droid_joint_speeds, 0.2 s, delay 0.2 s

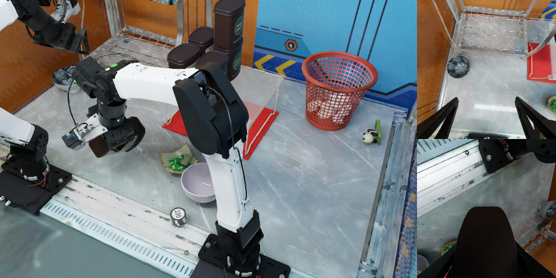R joints 78 102 85 -49 5 -78, 100 106 138, 17 36 -92, 38 83 40, 67. L joints 8 60 71 -65 2 2, 260 334 252, 58 4 -81, 8 -100 0, 94. Camera -437 -434 807, 66 32 -68, 44 -90 0

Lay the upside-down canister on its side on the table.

[0.21, 0.06, 0.02, -0.15, 0.37, -0.34, 0.73, 0.00, 0.00, 0.00, 0.00, 0.00, 0.00, 0.00]
